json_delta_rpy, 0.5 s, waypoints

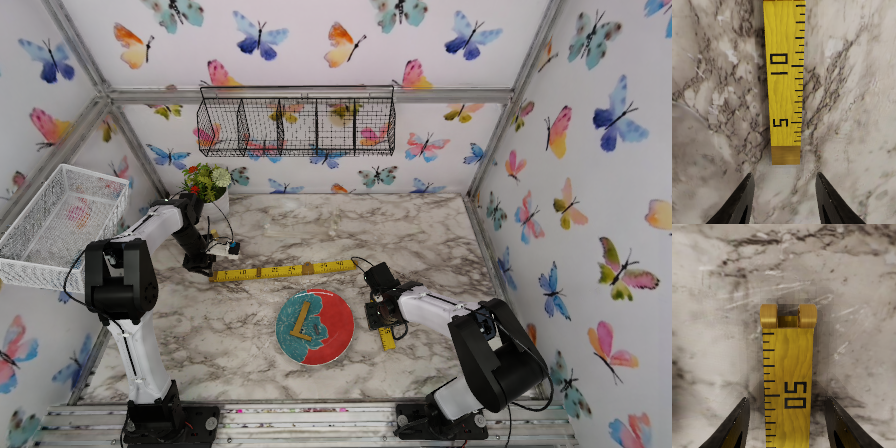R 252 -194 17, 26 4 -96, 18 -98 1, 55. L 394 300 60, -1 -11 -99, -100 -6 2, 48. Camera -121 -63 884, 63 -1 -77, -1 -100 0

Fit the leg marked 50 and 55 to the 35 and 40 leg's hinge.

{"right": {"position": {"x": -0.1, "y": -0.4, "z": -1.9}, "rotation": {"roll": -0.4, "pitch": 0.3, "yaw": 0.2}, "grip": 0.52}, "left": {"position": {"x": 0.0, "y": 0.0, "z": -0.2}}}
